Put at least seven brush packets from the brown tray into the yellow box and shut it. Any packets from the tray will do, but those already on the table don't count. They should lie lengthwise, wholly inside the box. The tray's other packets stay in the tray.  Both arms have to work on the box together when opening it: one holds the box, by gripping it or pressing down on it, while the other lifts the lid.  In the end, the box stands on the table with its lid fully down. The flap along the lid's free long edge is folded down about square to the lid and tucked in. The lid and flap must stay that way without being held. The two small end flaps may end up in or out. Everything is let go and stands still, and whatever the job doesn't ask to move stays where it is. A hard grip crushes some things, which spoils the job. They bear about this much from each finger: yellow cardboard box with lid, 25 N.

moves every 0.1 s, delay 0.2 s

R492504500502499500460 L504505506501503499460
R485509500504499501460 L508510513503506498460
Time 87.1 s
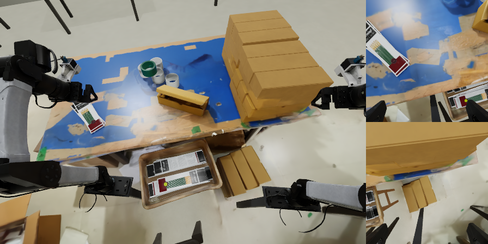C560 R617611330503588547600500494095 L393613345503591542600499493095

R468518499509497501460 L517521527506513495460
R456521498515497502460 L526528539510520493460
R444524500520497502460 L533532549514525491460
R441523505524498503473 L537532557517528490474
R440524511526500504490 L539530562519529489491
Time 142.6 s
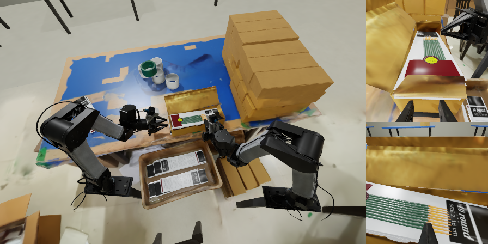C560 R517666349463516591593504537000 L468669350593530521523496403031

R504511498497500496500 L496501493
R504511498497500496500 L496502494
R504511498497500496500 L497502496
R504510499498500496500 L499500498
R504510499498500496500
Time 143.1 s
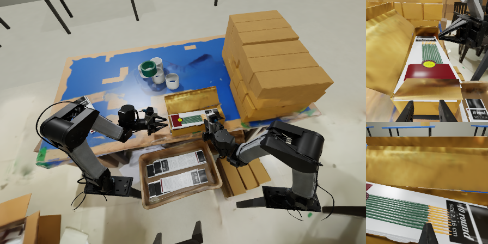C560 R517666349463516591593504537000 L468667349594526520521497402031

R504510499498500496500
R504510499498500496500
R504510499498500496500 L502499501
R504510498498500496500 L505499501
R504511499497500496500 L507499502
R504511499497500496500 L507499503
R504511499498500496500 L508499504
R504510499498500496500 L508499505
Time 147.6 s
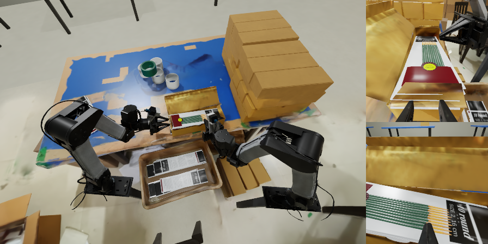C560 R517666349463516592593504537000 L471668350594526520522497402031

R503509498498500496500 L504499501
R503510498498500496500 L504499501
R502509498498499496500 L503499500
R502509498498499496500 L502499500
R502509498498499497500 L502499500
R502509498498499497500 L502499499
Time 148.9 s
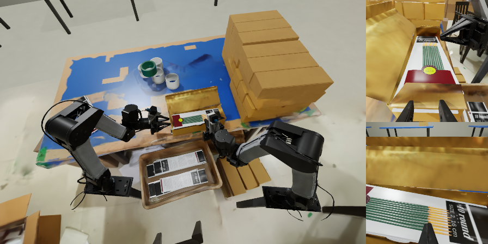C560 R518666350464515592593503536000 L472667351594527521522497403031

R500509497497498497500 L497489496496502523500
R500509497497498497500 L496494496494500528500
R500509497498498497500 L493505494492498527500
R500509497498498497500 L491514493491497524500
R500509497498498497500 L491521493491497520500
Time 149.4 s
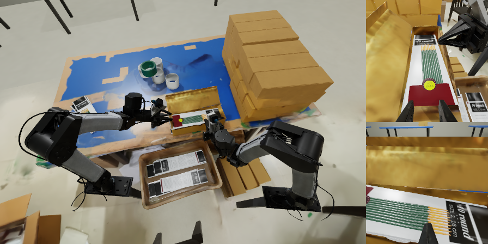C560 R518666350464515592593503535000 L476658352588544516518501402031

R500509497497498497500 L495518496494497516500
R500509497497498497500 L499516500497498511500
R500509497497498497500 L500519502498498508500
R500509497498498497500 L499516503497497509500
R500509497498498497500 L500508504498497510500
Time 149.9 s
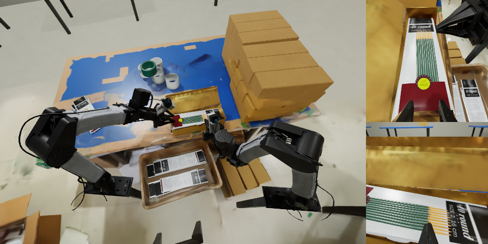C560 R518666350464515592593503535000 L478661350579560513518498402031

R500509497498498497500 L503503505496497517500
R500509497497498497500 L507500506495497524500
R500509497497498497500 L507503506494497530500
R500509497498498497500 L502511502492497534500
R500509497498498497500 L494520498490496537500
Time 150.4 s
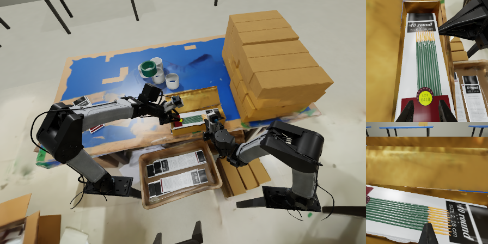C560 R518666350464515592593503535000 L484660352572569512518499402031

R500509497497498497500 L489523497489496538500
R500509497497498497500 L482521495491496529500
R500509497497498497500 L475517494493496520500
R500509497498498497500 L471514494494496514500
R500509497498498497500 L477509498496496509500
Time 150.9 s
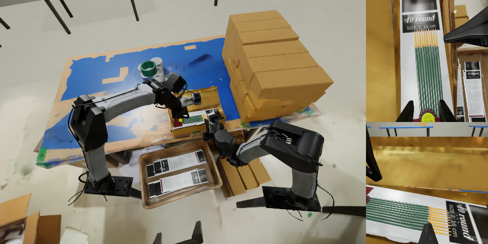C560 R518666350464515592593503535000 L494660354544590507517500401031

R500509497497498497500 L483506501497497506500
R500509497497498497500 L486505502498497504500
R500509497497498497500 L489504503499497503500
R500509497498498497500 L492503503
R500509497498498497500 L496502501
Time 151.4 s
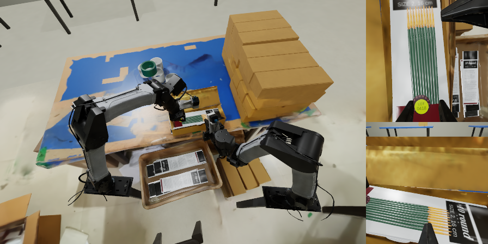C560 R518666350464515592593503535000 L489662352536593505518498402031

R500509497497498497500 L498502499
R500509497497498497500 L499501498
R500509497497498497500 L499501498
R500509497498498497500 L500501498
R500509497498498497500 L499501498
R500509497497498497500 L500500499
R500509497497498497500
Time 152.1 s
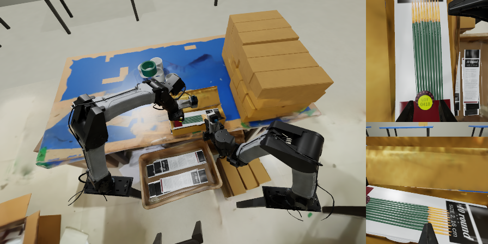C560 R518666350464515592593503535000 L488663353534594505520498402031

R500509497498498497500
R500509497498498497500
R500509497497498497500 L501502500
R500509497497498497500 L501505500
R500509497498498497500 L501505500
R500509497498498497500 L503506501
R500509497497498497500 L504506503
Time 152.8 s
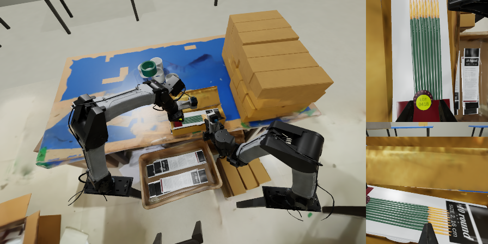C560 R518666350464515592593503535000 L487664352533594504520497402031

R500509497497498497500 L504506503
R500509497498498497500 L504507503
R500509497498498497500 L504510502
R500509497497498497500 L503510502
R500509497497498497500 L503511502
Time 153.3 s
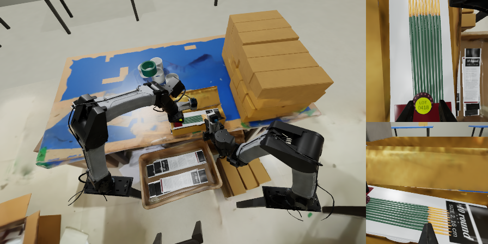C560 R518666350464515592593503535000 L487666352534594505520498402031

R500509497498498497500 L503512503
R500509497498498497500 L503512503
R500509497498498497500 L502514502
R500509497497498497500 L502517500
R500509497497498497500 L501518500
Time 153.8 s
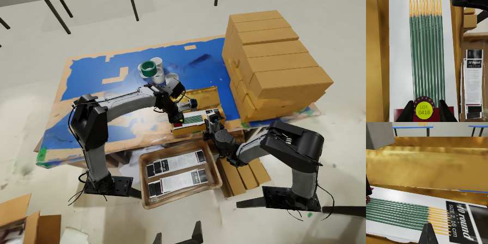C560 R518666350464515592593503535000 L487667353535593506521499402031

R500509497497498497500 L501520499
R500509497498498497500 L500522499
R500509497498498497500 L499522498498501502500
R500509497497498497500 L499520498497500502500
R500509497498498497500 L498519498497500502500
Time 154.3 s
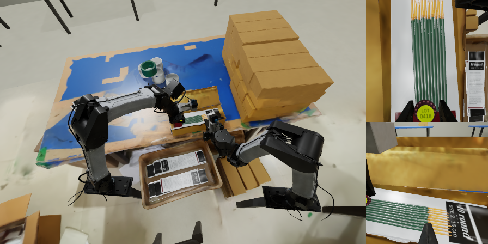C560 R518666350464515592593503535000 L488668353536593507521500402031

R500509497498498497500 L499519497497501503500
R500509497497498497500 L499518497497501503500
R500509497497498497500 L499517497497501503500
R500509497498498497500 L498516498497500502500
R500509497498498497500 L499509498
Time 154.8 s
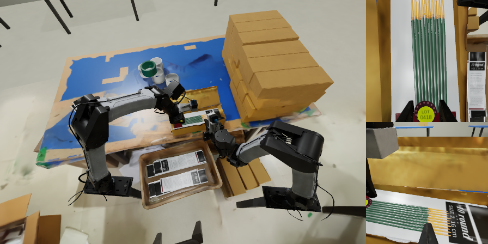C560 R518666350464515592593503535000 L488670353536593507521499402031

R500509497497498497500
R500509497497498497500
R500509497498498497500
R500509497498498497500
R500509497497498497500
R500509497497498497500
R500509497498498497500
R500509497498498497500
R500509497497498497500
R500509497498498497500
R500509497498498497500
R500509497497498497500
R500509497497498497500
R500509497498498497500 L500491500
R500509497498498497500 L499483500
R500509497497498497500 L498472500
R500509497497498497500 L497461501
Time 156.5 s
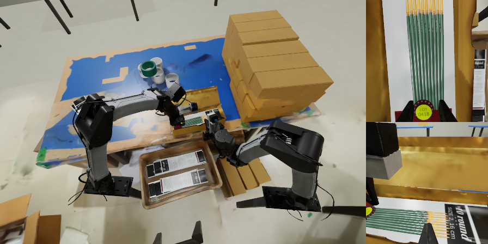C560 R518666350464515592593503535000 L488674353535594505520498402031

R500509497498498497500 L490453502502500497500
R500509497498498497500 L484448504504500494500
R500509497497498497500 L483452506504500493500
R500509497497498497500 L484460506504501493500
R500509497498498497500 L491476502503503496500
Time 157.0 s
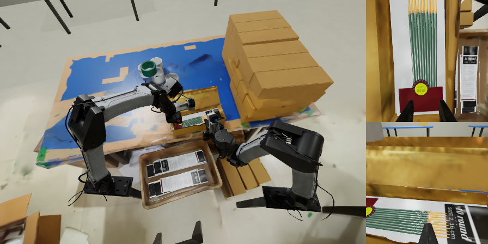C560 R518666350464515592593503535000 L484666351534594502521495402031

R500509497498498497500 L497487501503503497500
R500509497497498497500 L501492500503503498500
R500509497497498497500 L502492501503503498500
R500509497498498497500 L503490503504503498500
R500509497498498497500 L503489504504503497500
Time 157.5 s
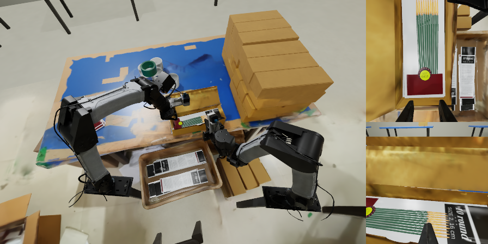C560 R518666350464515592593503535000 L480658352537593504523495403031

R500509497497498497500 L503490504503502498500
R500509497497498497500 L503491504503501498500
R500509497498498497500 L503493504
R500509497498498497500 L502494504
R500509497498498497500 L502495504
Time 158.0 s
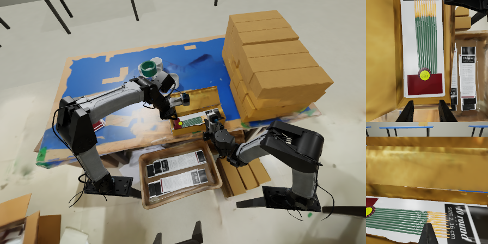C560 R518666350464515592593503535000 L480657351538592504520496402031

R500509497497498497500 L502497503
R500509497497498497500 L501498502
R500509497498498497500
R500509497497498497500
R500509497497498497500
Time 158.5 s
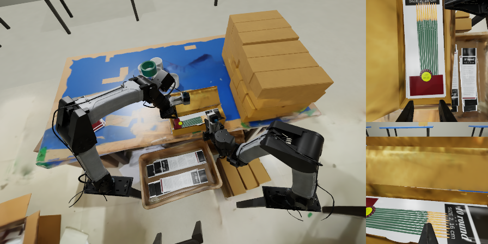C560 R518666350464515592593503535000 L481656352539592505520497402031

R500509497498498497500
R500509497497498497500 L499495506502493496470
R500509497497498497500 L499489512504486492470
R500509497498498497500 L498483518506479488488
R500509497498498497500 L497483522506474487500
R500509497497498497500 L498484526507472486500
R500509497497498497500 L498486528507470486500
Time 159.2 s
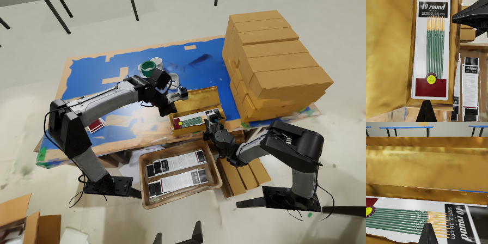C560 R518666350464515592593503535000 L480650355546588515531500405000

R500509497498498497500 L497485533507470485500
R500509497498498497500 L497484539507469485500
R500509497497498497500 L497486550506474487500
R500509497497498497500 L497491556505480490500
R500509497497498497500 L497499557503487494500
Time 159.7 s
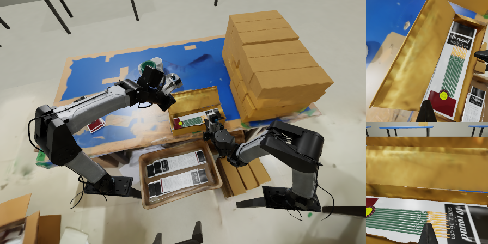C560 R518666350464515592593503535000 L480642364552577538559500419000

R500509497498498497500 L500507555502492497500
R500509497498498497500 L500521541500496500500
R500509497497498497500 L501529529
R500509497497498497500 L503530516
R500509497498498497500 L505528509
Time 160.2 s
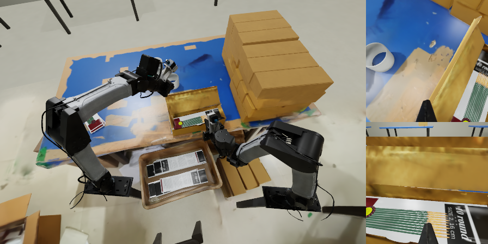C560 R518666350464515592593503535000 L477640382551571549571498429000

R500509497498498497500 L506525501
R500509497497498497500 L505529495
R500509497497498497500 L504533489
R500509497498498497500 L504530488
R500509497498498497500 L505519491
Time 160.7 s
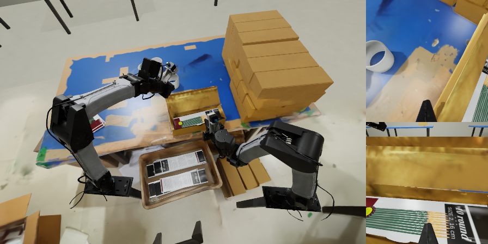C560 R518666350464515592593503535000 L477646384551571549571498429000

R500509497498498497500 L504513494
R500509497497498497500 L502508498
R500509497498498497500 L501506499
R500509497498498497500 L500507498
R500509497497498497500 L500507498
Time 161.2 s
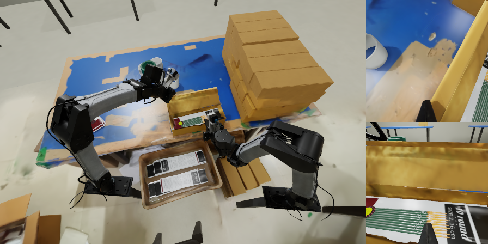C560 R518666350464515592593503535000 L478650382551571548570498428000

R500509497498498497500 L500506498
R500509497498498497500 L500506498
R500509497497498497500 L500506498
R500509497497498497500 L499506497
R500509497498498497500 L499506497
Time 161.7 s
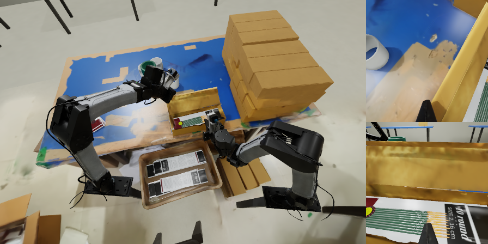C560 R518666350464515592593503535000 L478650382551570550571499429000

R500509497498498497500 L499506497
R500509497497498497500 L499506497
R500509497497498497500 L499505497
R500509497498498497500 L499505497
R500509497498498497500 L499505497
R500509497497498497500 L499505497
R500509497498498497500 L499505497
R500509497498498497500 L499505497
R500509497498498497500 L499505497
R500509497497498497500 L499505497
R500509497497498497500 L499505497
R500509497498498497500 L499505497
R500509497498498497500 L499505498
R500509497498498497500 L499505498
R500509497497498497500 L498501504
R500509497497498497500 L497499510
R500509497498498497500 L496500514497503503500
R500509497498498497500 L494503517496506505500
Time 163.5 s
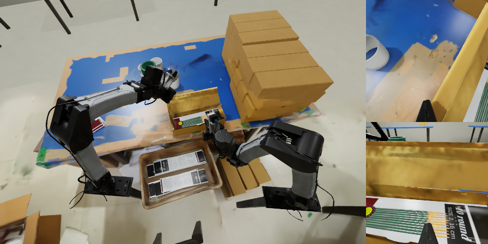C560 R518666350464515592593503535000 L478650382551570550571499430000

R500509497498498497500 L493509520494512509500
R500509497497498497500 L491513522492516512500
R500509497497498497500 L489516523491519514500
R500509497498498497500 L488515522491522515500
R500509497498498497500 L491510514494519512500
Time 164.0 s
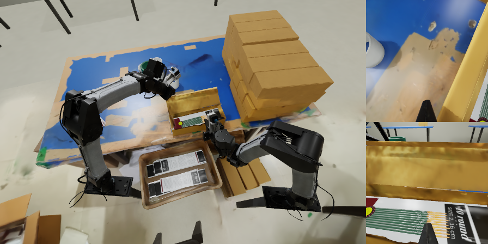C560 R518666350464515592593503535000 L477655386547581535563497422000

R500509497497498497500 L494505509497516508500
R500509497497498497500 L496502500500511503500
R500509497498498497500 L501499500503507500500
R500509497498498497500 L503498498504504498500
R500509497497498497500 L502495496503502498500
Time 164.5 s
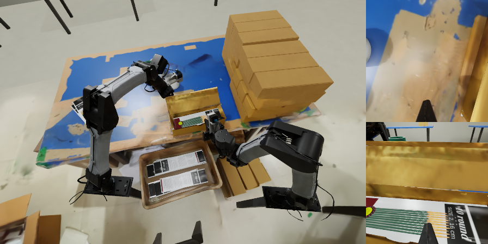C560 R518666350464515592593503535000 L474661388539591517548496412000

R500509497497498497500 L503487491502501498500
R500509497498498497500 L504481486
R500509497498498497500 L505474479
R500509497498498497500 L506470474
R500509497497498497500 L507469470
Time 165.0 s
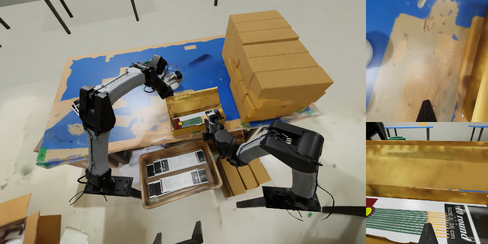C560 R518666350464515592593503535000 L474660386540590519546498411000

R500509497497498497500 L508470470
R500503499497498497500 L508473472503498498500
R499497500498498497500 L509469477507497497500
R499491499498498497540 L510470478509497495500
R500484498498498497540 L512473479510496494500
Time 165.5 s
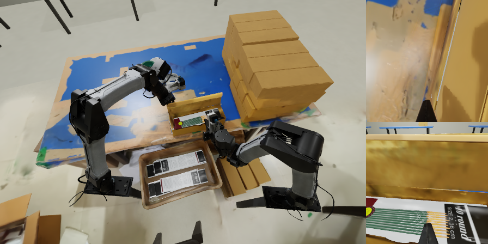C560 R518666350464516592593503536000 L476656368537593509543492410000

R500482490498497498540 L514481482511496493500
R498481480499495500540 L516487486512496493500
R502477467501496502540 L517493493512496492500
R503472456502495504530 L517496499512495491500
R503466450503495506513 L517497507512495490500
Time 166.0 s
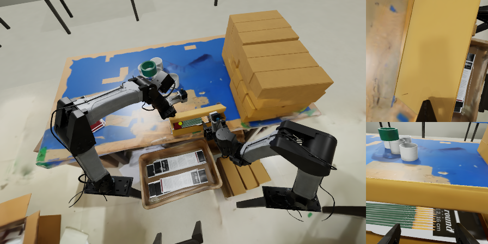C560 R522666349470522593595498532065 L477656351534594507543492410000

R505451455507498511505 L518496511513495490500
R503447468508501514500 L519494516513496489500
R502452476508502514500 L519492518513496489500
R499460489506502514500 L518490521512496489500
R497466496506502513500 L518489522512497489500
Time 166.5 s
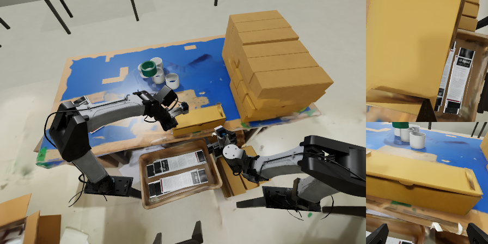C560 R528665329466528590592491538094 L478667342532594508544492410000

R493467501506501514500 L517494521511497490500
R491466501506500514500 L517499521511498491500
R490466501506499514500 L517503520510498492500
R489466500506499514500 L517507520509498493500
R490469501505499513500 L516507520508498494500
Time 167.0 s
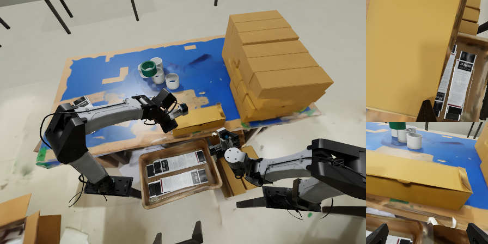C560 R530664327468528591593491536094 L478668342535593511545494411000

R491474501505499512500 L516507519507498495500
R493482502504499509500 L515507519507498495500
R495488502502499506500 L513507518506498496500
R496493501501499503500 L512499517506498496500
R497497500 L511491517506498496500
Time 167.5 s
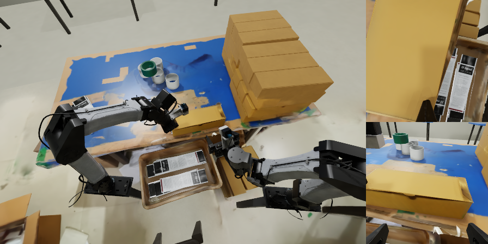C560 R528657327465520591593499536094 L479667342538592514545495411000

R498498500 L506479516506498496540
R498499500 L502468515506498496540
R498499500 L488459515506498497540
L476450515508497496540
L468441515509498493540
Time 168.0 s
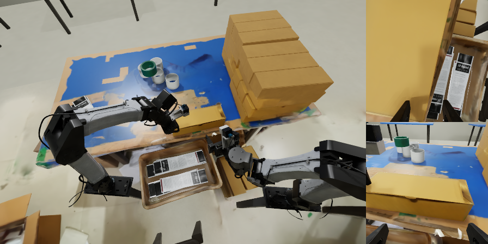C560 R528656327464519591593500536094 L479667340536593511543493410043

L466438513510499492529
L473450509509500493513
L480463507507501495505
L492475508506502495500
L499481511506502495500
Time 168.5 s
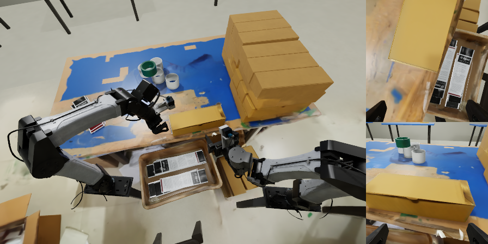C560 R527655327464519591593501537094 L465653340536592515547495412094

L504482514507501494500
L507481515508500493500
L508481517508500493500
L508480517509500493500
L508481517508500493500
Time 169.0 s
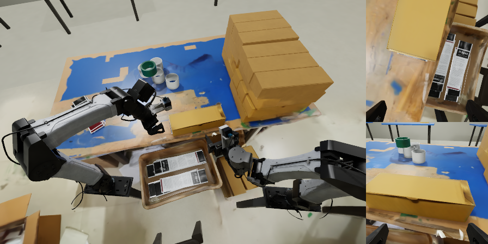C560 R527655327464519591593501537094 L461652338535593512545494411094

L509482514508500494500
L508486511506500495500
L506491507504500497500
L503496503
hold
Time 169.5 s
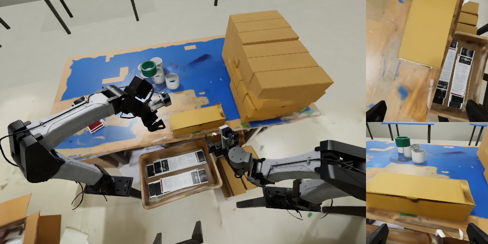C560 R527656327464519591593501537094 L463647341540590518545497411094

hold
hold
hold
hold
hold
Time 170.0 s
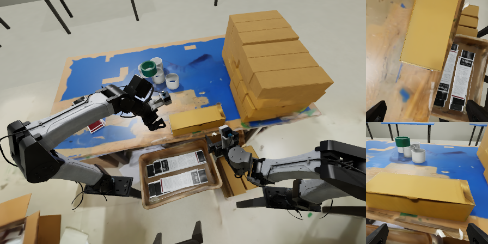C560 R527656327464519591593501537094 L464647342541589519545498411094

hold
hold
hold
hold
hold
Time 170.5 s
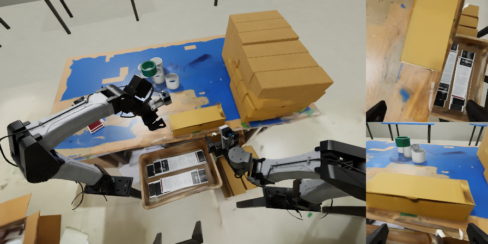C560 R527656327464519591593501537094 L464647342541589519545498411094

hold
hold
hold
hold
hold
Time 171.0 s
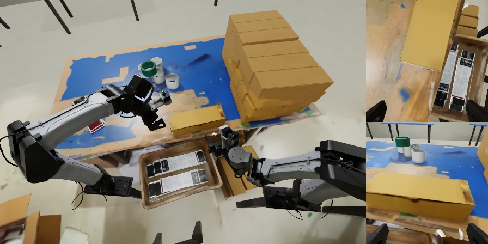C560 R527656327464519591593501537094 L464647342541589519545498411094

done
